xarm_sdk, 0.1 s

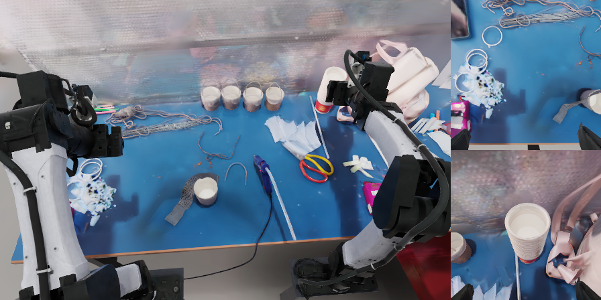R 494 -357 221, 85 -13 -51, -14 -99 1, 85. L 272 305 310, 48 0 -88, 0 -100 0, 92. Camera -95 36 828, 54 -2 -84, -7 -100 -1
right.set_servo_cartesian([494.3, -357.2, 221.3, 179.1, -59.7, -7.5])
right.set_gripper_position(784)
left.set_servo_cartesian([272.1, 305.3, 310.4, 179.7, -28.9, 0.4])
left.set_gripper_position(850)

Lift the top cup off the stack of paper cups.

right.set_servo_cartesian([516.4, -359.2, 206.9, 179.5, -61.8, -9.3])
right.set_gripper_position(777)
